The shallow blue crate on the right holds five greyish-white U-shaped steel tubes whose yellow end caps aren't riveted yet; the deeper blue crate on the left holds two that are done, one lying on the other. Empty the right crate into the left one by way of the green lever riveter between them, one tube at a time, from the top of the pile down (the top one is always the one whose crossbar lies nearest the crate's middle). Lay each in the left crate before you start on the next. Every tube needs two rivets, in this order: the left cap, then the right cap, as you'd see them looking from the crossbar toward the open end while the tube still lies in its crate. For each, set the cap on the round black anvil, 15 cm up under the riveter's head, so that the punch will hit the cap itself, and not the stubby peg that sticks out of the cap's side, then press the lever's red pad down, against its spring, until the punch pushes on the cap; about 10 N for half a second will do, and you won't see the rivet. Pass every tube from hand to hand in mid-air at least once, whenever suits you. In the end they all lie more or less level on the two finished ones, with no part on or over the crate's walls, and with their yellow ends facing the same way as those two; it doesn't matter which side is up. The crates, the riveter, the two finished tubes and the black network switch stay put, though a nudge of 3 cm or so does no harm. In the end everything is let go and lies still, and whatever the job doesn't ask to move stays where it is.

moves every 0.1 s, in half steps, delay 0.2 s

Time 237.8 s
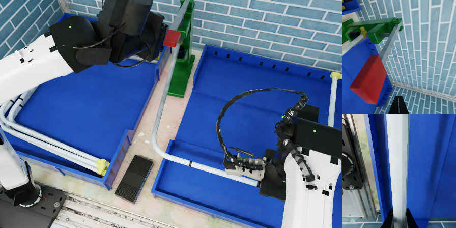C558 R551658300498600499533501594013 L491607383548541577530409530000

R494514494 L506592500474498517500
R494512495 L506584500475498514500
R494510495 L501588497473498515500
R494508495 L493580498474498512500
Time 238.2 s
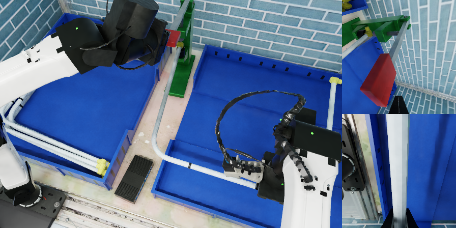C558 R551660299497600499534502594013 L493613383546548574534413535000

R494508495 L491588499473498515500
R494508495 L491586499476498518500
R496506495 L491594499475498520500
R499504498 L490592495475498520500
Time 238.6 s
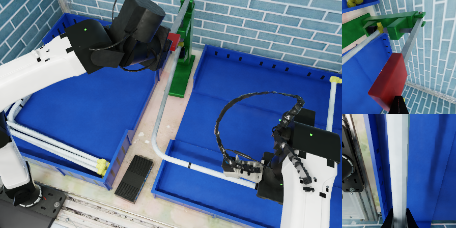C558 R550660299498600499534502594013 L493619383546554570535416542000

L488588495477498520500
L486582496479498519500
L486576496481498519500
L486574496482498516500
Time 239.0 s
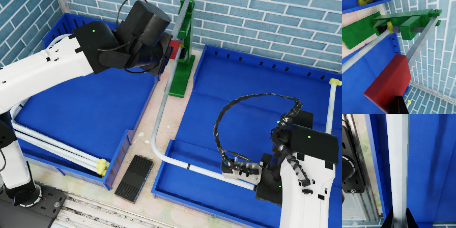C558 R550661298498600499534502594013 L494625383544560567538420547000

L486572496482498516500
L486572496483498518500
L487568498483498518500
L487564498484496516500
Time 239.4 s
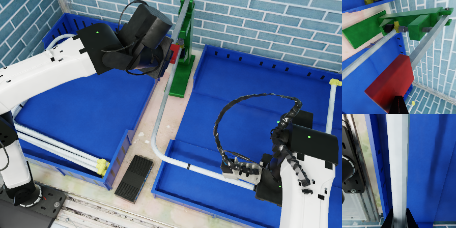C558 R550661298498600499535502594013 L494630383543564564540423550000

L486556496486496515500
L486548496487496512500
L486544496489498512500
L486544496489498512500
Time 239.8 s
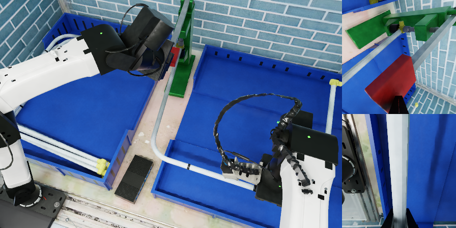C558 R550661298497600499535502594013 L494633383542566563541425552000

L486544496490498514500
L486544496490498514500
L486538496492498513500
L489526497494498508500
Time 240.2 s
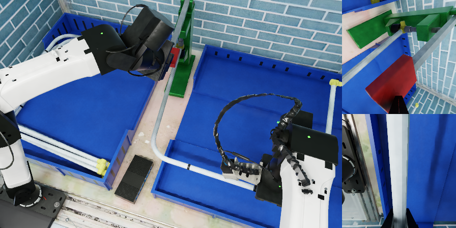C558 R550661298498600498535502594013 L493634383541567562542426553000

L491510499
L493510498
L493510498
L493510498
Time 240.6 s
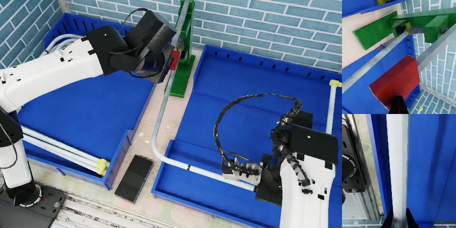C558 R550661298498600498535503594013 L493637383539570560543428555000

L492532496488500510500
L492550494481500514500
L493564492476500518500
L493564492478500517500
L493574490477500520500
L493584490475502520500
L493590490474502523500
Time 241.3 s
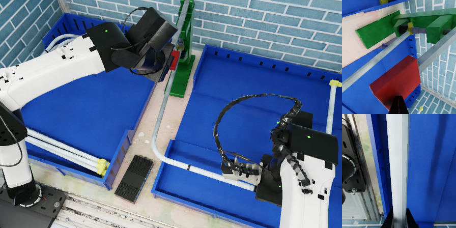C558 R550661298498600498535503594013 L493637383538572558543431558000

L493596490472502524500
L492602488472502525500
L492608488472502525500
L491612486470502526500
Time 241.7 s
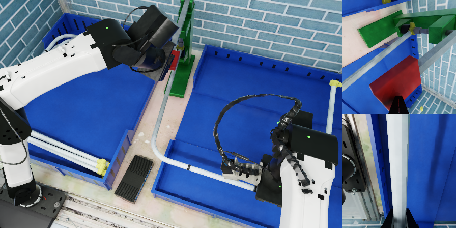C558 R550661298498600498535503594013 L493637383537574556543433560000

L494614487470502526500
L494616487470504526500
L491614486472504525500
L491616486473504527500
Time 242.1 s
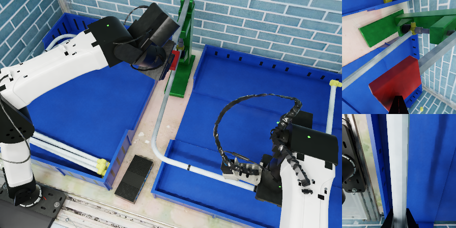C558 R550661298498600498535503594013 L493637383537575555543434561000

L491614486473504527500
L491614486475504527500
L491614486475504527500
L491614486475504527500
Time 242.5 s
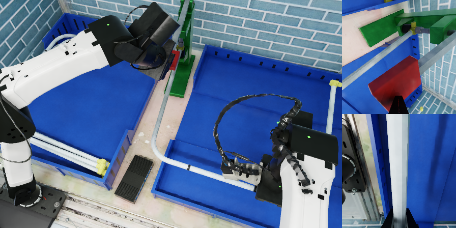C558 R550661298498600498535503594013 L493637383537575555543434562000

L491614486475504527500
L491604486478504524500
L490592488482504522500
L491564490493502517500
L489534493502502512500
L490506495511502507500
L491476497520502502500
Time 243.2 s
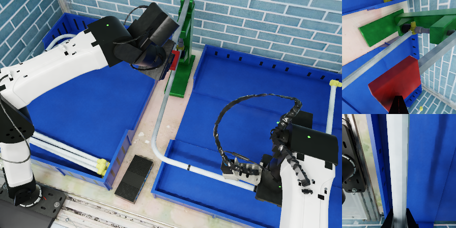C558 R550661298498600498535503594013 L493637383538574555542433561000

L489456497523502499500
L489428497530502495500
L487398498536500489500
L489376499540498481500
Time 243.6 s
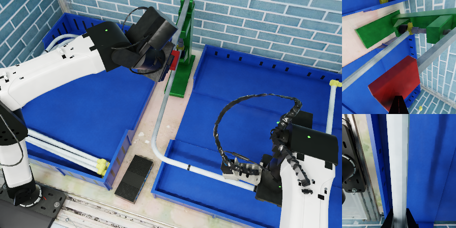C558 R550661298498600498535503594013 L493637383539572558542430558000

R497490497 L486358490541498479500
R494480494 L481354481541498477500
R495478491 L483374478536498480500
R477478495494502500490 L466396471526498490500
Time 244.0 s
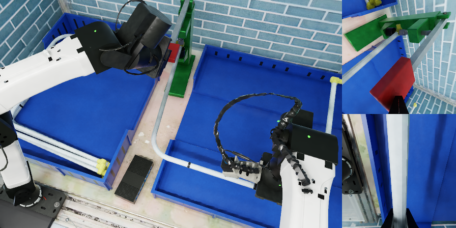C558 R550661299498600501535500594013 L492626383541562567540422548000

R460480500494504502490 L449414466516498497500
R437486505494508502490 L428442464504502513540
R425492503492516500490 L413456462496504522540
R445500492489520499490 L426452471499504517534
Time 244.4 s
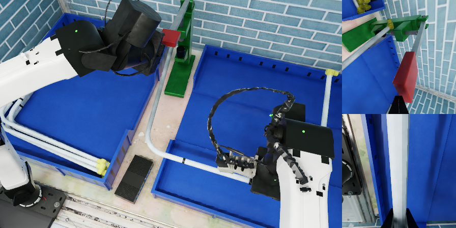C558 R545658302497600503532498595013 L488618378542557570540419543007

R448502495489524497490 L428450472496504514509
R448502502490528495490 L426454477493504513505
R444504507491526492490 L424458480491504511500
R439506513493524492490 L425466482489502512500
